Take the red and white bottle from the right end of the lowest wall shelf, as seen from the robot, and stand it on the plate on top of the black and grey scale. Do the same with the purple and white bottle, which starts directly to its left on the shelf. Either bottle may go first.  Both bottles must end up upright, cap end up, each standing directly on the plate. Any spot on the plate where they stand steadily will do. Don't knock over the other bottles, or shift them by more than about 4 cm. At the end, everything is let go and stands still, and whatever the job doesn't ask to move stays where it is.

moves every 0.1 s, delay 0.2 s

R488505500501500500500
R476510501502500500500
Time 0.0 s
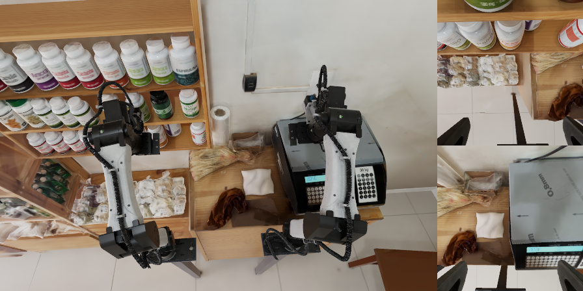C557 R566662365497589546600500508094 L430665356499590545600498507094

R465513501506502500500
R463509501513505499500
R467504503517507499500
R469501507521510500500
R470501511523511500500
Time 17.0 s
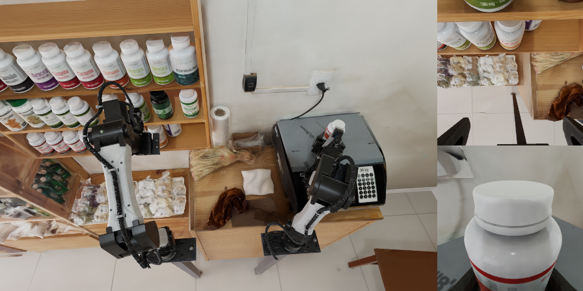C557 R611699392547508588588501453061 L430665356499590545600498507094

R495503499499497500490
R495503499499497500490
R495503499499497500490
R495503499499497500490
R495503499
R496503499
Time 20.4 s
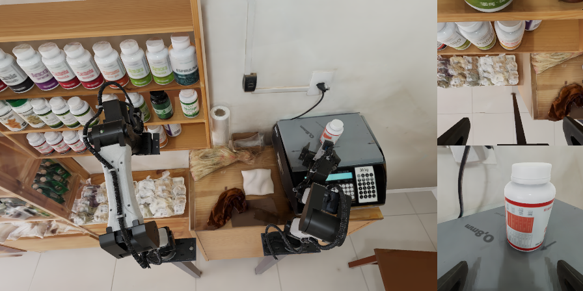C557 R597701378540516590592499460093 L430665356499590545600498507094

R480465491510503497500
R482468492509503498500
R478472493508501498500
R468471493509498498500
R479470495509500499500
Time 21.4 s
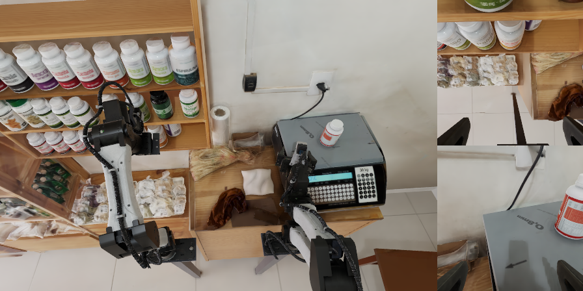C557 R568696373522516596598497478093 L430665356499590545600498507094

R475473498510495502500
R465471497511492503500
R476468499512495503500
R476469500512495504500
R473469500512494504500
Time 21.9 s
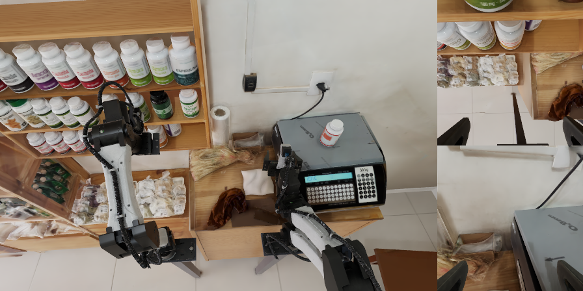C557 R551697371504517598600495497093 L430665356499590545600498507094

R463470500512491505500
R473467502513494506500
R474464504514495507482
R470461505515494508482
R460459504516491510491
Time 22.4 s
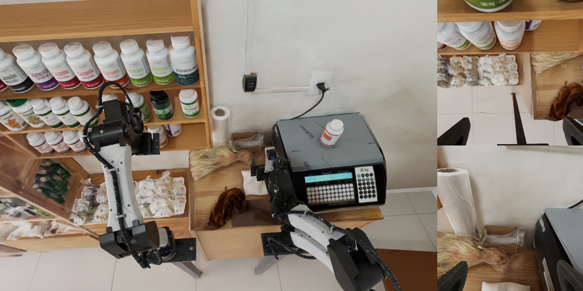C557 R538700369490521597599493512085 L430665356499590545600498507094

R470456506516494510500
R469452508517494512500
R464450509518493513500
R454451509517489514500
R462446511518492514500
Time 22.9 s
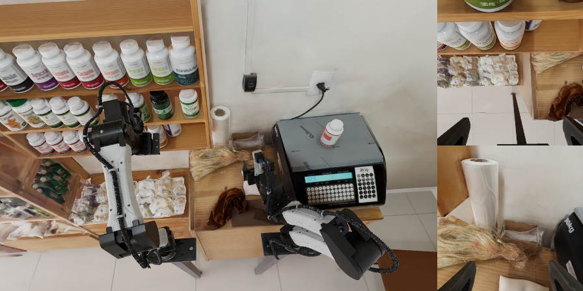C557 R525705367475524594596492528076 L430665356499590545600498507094

R460443512518491516500
R455445511518490516500
R447450510516487516500
R457450510516490515500
R457448511516490516500
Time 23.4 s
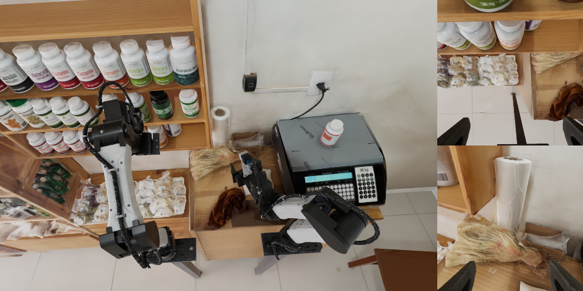C557 R510707367461524589591493542076 L430665356499590545600498507094

R454450511516490516500
R446454511515489516500
R455454510515491516500
R456453511515493516500
R454454513515494516500
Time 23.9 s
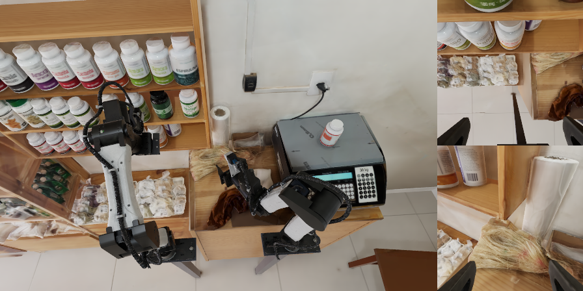C557 R496709368448523582584495554076 L430665356499590545600498507094

R446458514514494515500
R456458512513496515500
R459458515513498515500
R458459519513499515500
R451462524512500514500
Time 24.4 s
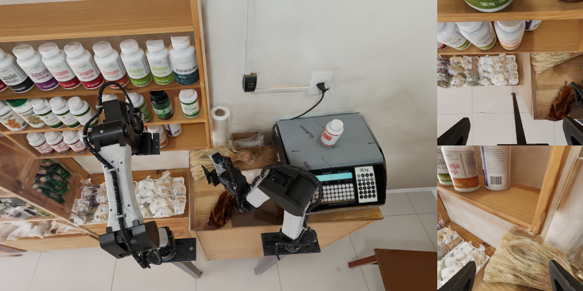C557 R481711370441521578579496561076 L430665356499590545600498507094

R461462520511500514500
R467460524511501513500
R473462528510502512500
R473464531510502511500
R477468528508502510500
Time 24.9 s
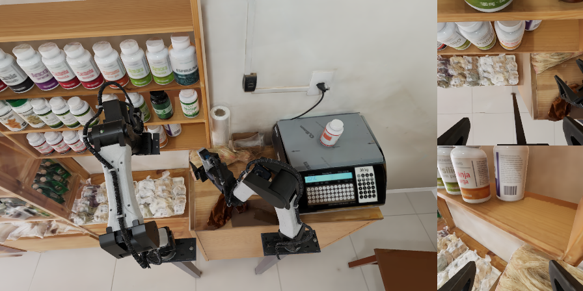C557 R469710375438516577578497563076 L430665356499590545600498507094

R482471525507502508500
R485472523507502508500
R486471521507502508500
R488472519508502508500
R489471519508502508500
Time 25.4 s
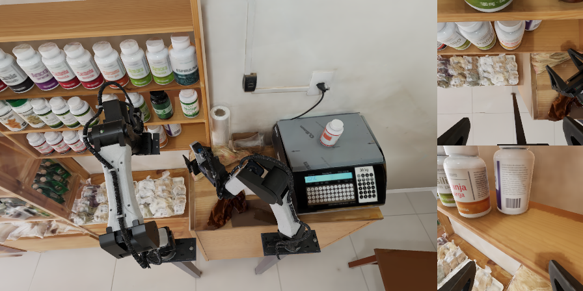C557 R462709381438514577578498563076 L430665356499590545600498507094

R489472519508502508500
R489473519507502508500
R490474518507502508500
R492475515507502507500
R494476513507502507500
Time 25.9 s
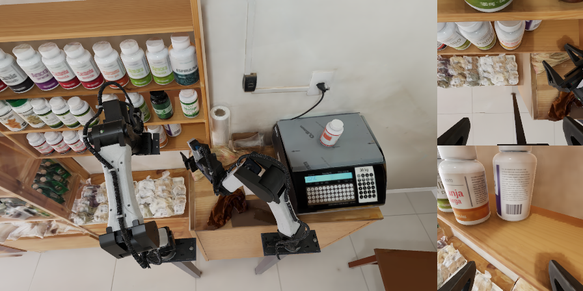C557 R459708385438513577578498563076 L430665356499590545600498507094

R496476512506502507500
R496476512506502507500
R496476512506502507500
R496476512506502507500
R496478510506502506500
R497481505505501506500
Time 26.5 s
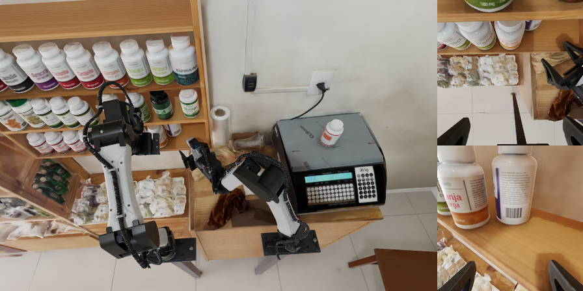C557 R459707387438511578578499562076 L430665356499590545600498507094

R498485502504501505500
R500489501504501504500
R500492501503501503500
R499495500
R499497500
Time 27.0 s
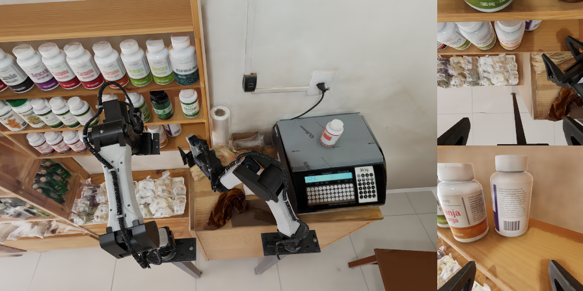C557 R458703388438506578579500562076 L430665356499590545600498507094

hold
hold
hold
hold
hold
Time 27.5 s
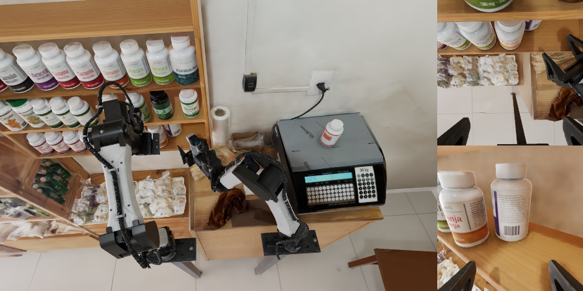C557 R458702388438504579579500562076 L430665356499590545600498507094

hold
R493500510
R485499520
R477498529
R476503534498499498500
R481510529497499496500
R483515525496499495500
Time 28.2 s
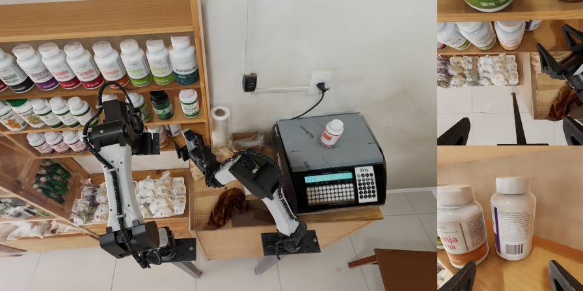C557 R451697396440498580580502560076 L430665356499590545600498507094

R483518520495498494500
R484516517495497495500
R487514514495497495500
R490514512496497495500
R493514507496497495500
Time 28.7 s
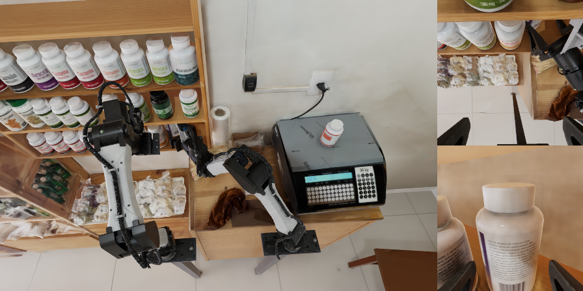C557 R445697405441498581581502559076 L430665356499590545600498507094

R493515506496497495500
R493515506496497495500
R492513507496497496500
R493512507496497496500
R494512507496497496500
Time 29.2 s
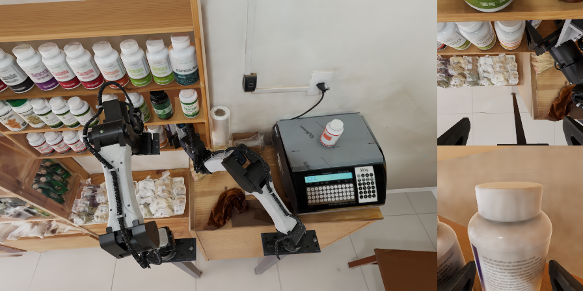C557 R442698408441499581581501559076 L430665356499590545600498507094

R493513507496497496500
R495514505496497496500
R497514503496497496500
R498514501496497496500
R498512500497497497500
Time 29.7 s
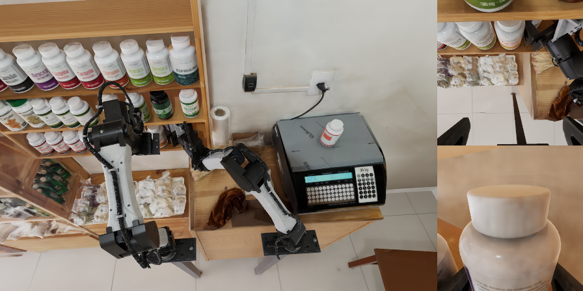C557 R440697411441499581581501559076 L430665356499590545600498507094

R498512500497497497500
R498512500497497497500
R498511501497498497500
R499507500498499498500
R499503500
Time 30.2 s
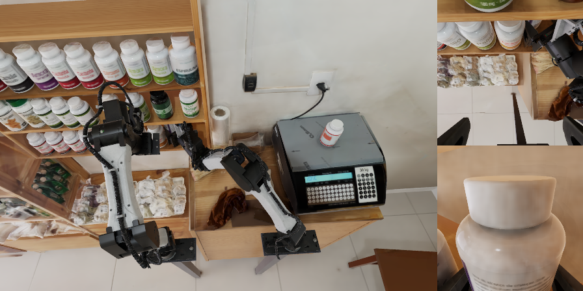C557 R440700411439502579579500561076 L430665356499590545600498507094

hold
hold
hold
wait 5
R500499500500500501483
R500499500500500500483
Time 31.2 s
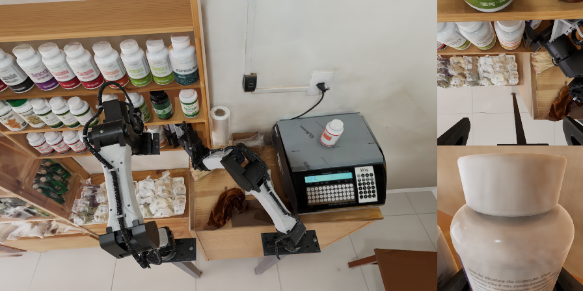C557 R440701411439504579579500561076 L430665356499590545600498507094

R500499500500500500490
R500499500500500500491
R500499500500500501492
R500499500500500500492
R503496497
R505493493
R512493484
R519494475
R527494466
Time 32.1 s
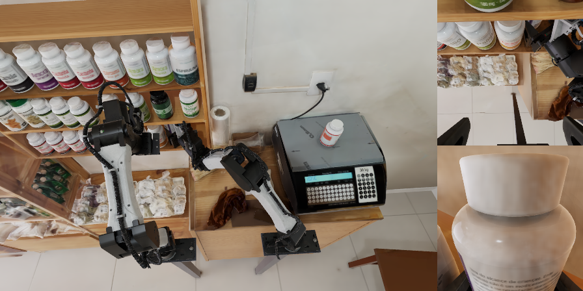C557 R440701411439504579579500561068 L430665356499590545600498507094

R531494462
R526494463
R526494461
R527494460
R527494462
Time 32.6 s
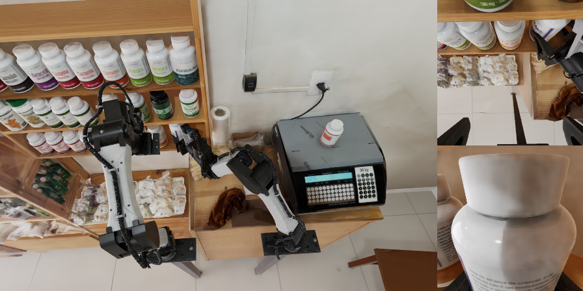C557 R450701400438505579579500562068 L430665356499590545600498507094

R528494463
R529494462
R529495464
R533493466
R537491468501503502490
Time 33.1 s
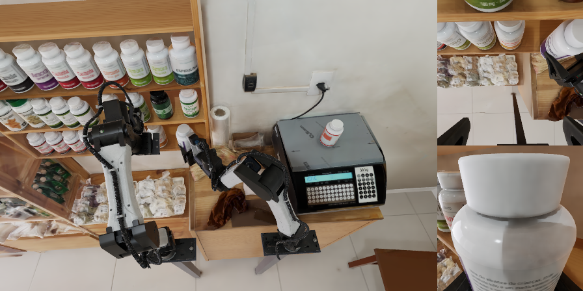C557 R460701386437505578578500563068 L430665356499590545600498507094

R541490469501504501490
R545487476501506502490
R548483483501508503490
R550473489503509505490
R539469493504508506490
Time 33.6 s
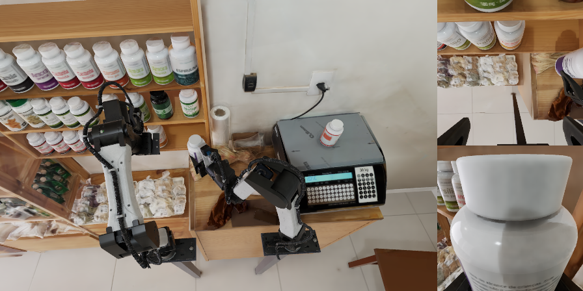C557 R473704375439510579579498561068 L430665356499590545600498507094

R542471499504510506490
R546477501503511505490
R554482501502513503490
R544483500502511503490
R542482500502512503490
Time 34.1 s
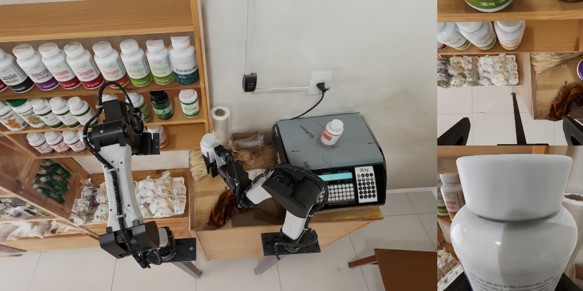C557 R486698375446507584584499554068 L430665356499590545600498507094

R544485501501512502490
R553487503501515502490
R544489502501513502490
R542491502500512502490
R544492503500512501490
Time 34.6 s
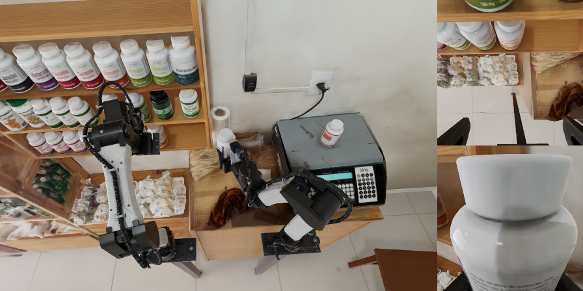C557 R503692378460505592592499540068 L430665356499590545600498507094

R552491505500514501490
R541492502500511501490
R539494501500511501490
R541496502499511501490
R549496504499513501490
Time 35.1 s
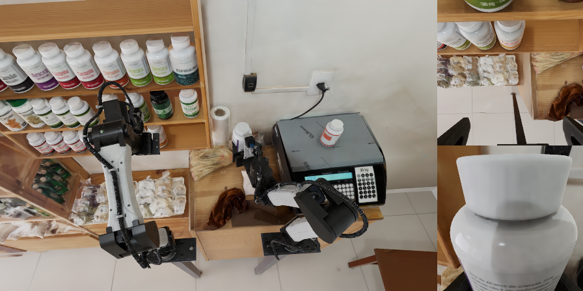C557 R516690381472505596596499528068 L430665356499590545600498507094

R539496501500510501490
R536496501500509502490
R538498502500510501490
R545496505500512501490
R533493502501508502490
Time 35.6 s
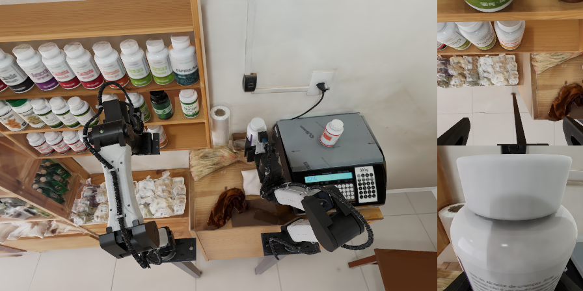C557 R532689386488507599599498512068 L430665356499590545600498507094

R530490503502507502490
R532488505503507503490
R540485509504510503490
R529483508505507503490
R526484510505505502490
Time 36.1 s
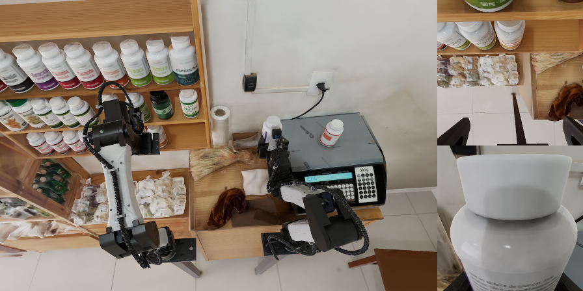C557 R550692390506512599600497495068 L430665356499590545600498507094

R529489512504505502490
R538491514503506502490
R527488511505504501490
R524487511506501501490
R525489513506500501490
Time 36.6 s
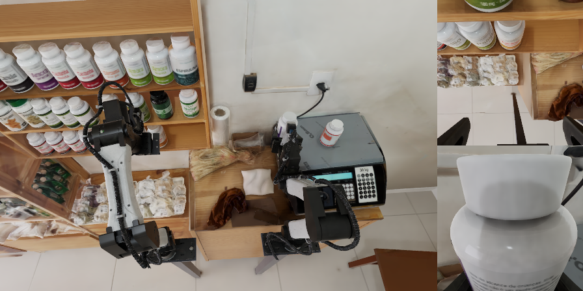C557 R565692394517514598598498483068 L430665356499590545600498507094

R532488516507500501490
R525483513509500500490
R516484511510498500490
R510486510511497499490
R511488510511497499490
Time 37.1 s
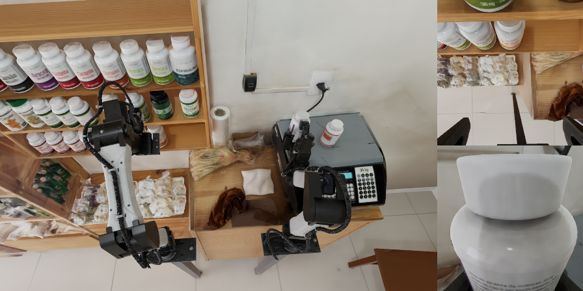C557 R577698399520518596598499479068 L430665356499590545600498507094

R512486508511498499490
R506487505510498498490
R501491502508498498490
R499493500507498498490
R499495499506498499490
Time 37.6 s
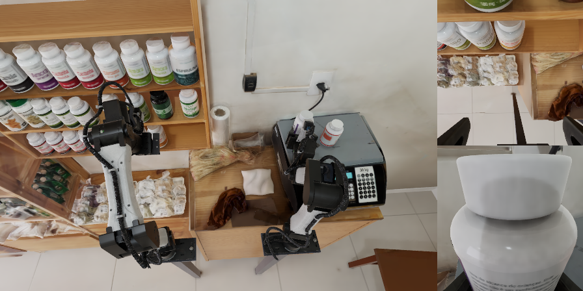C557 R581700402519514597598500481068 L430665356499590545600498507094

R499497498504499499490
R499500497504499499490
R499503496503499499490
R499503496
R499503495
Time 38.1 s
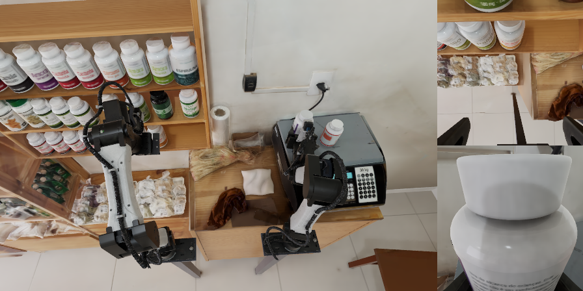C557 R581700403518509598598501482068 L430665356499590545600498507094

R499503494
R499503494
R499503494
R499503494
R499503494
R499503494
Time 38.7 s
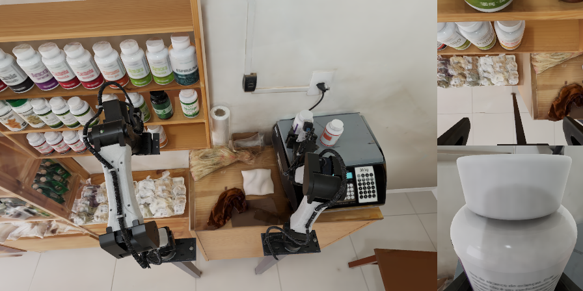C557 R581700403518508598598501482068 L430665356499590545600498507094

R499503496
R500503497
R500503498
R500503499
R500503499
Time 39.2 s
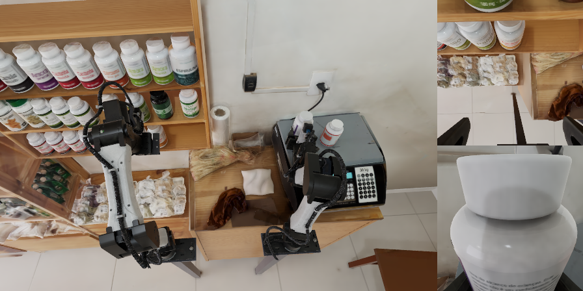C557 R581700402517507598598500482068 L430665356499590545600498507094

R500503499
R500503499
R500503499
R500503499
R500503499
R500503499
R500503499
R500503500
R500503500
R500502500
R500502500
R500502500
R500502500
R500502500
R500500500499500500527
R500499500499500500527
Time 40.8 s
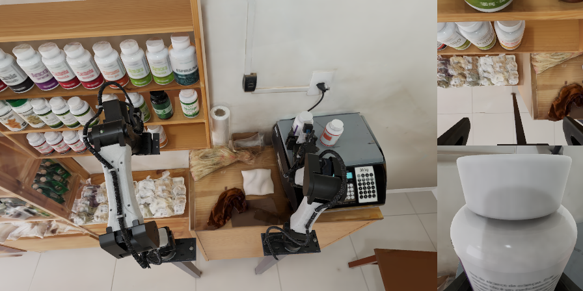C557 R581700402517507598598500483068 L430665356499590545600498507094

R498492492501500500518
R497479485504500500500
R495469474505500500500
R494459470507500500500
R495447472509500499500
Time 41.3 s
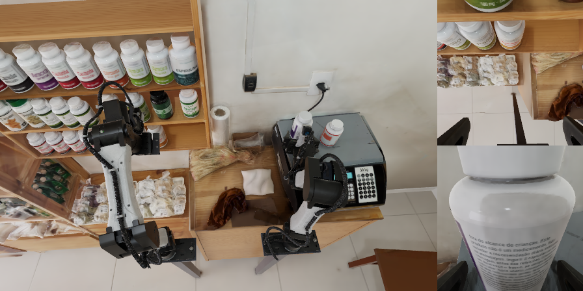C557 R580704397517515597599499483093 L430665356499590545600498507094

R495443475508500499500
R497450482506500500500
R498460487503500500500
R499476496
R501479502503500500500
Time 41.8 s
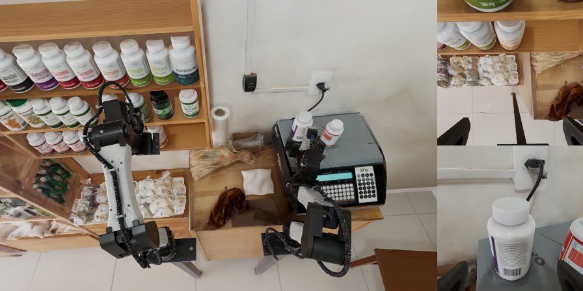C557 R577688385517511598599499483093 L430665356499590545600498507094

R502474506507500500500
R502466507510500499500
R502462508513501498500
R502460508514501498500
R502462507513501498500
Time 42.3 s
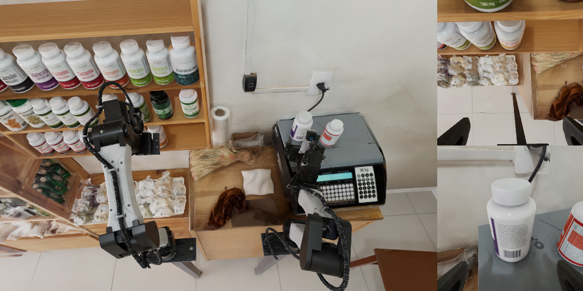C557 R577692383517520597599499483093 L430665356499590545600498507094

R501468506511500499500
R501476503509500499500
R500485501507500499500
R500491500504500499500
R500496500
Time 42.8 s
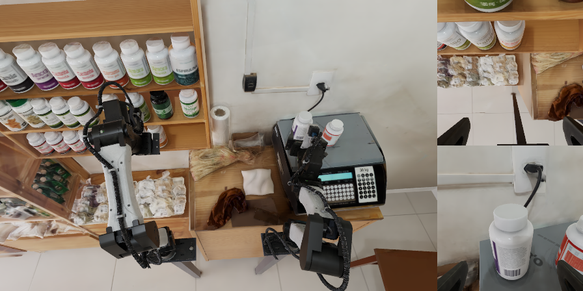C557 R577683385517511598598500483093 L430665356499590545600498507094

hold
hold
R500503499
R500503499
R500503499
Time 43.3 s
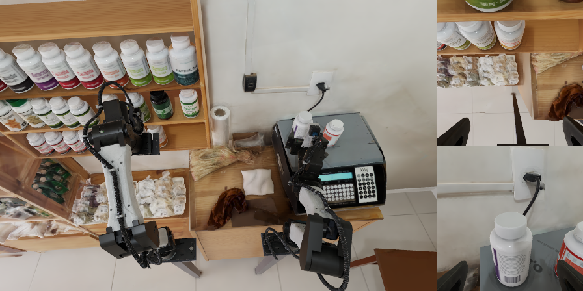C557 R577681385517508598598500483093 L430665356499590545600498507094

R500503499
R500503500
R500504500
R500504500
R500504500
R500504500
R500504500
R500504500
R500503500
R500503500
R500503500
R500503500
R500503500
R500503500
R500503500
R500503500
R500502500
hold
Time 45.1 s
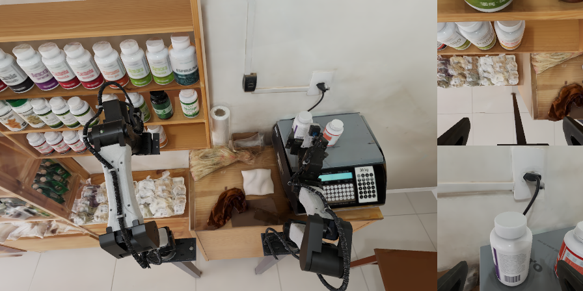C557 R577682385517508598598500483093 L430665356499590545600498507094

done
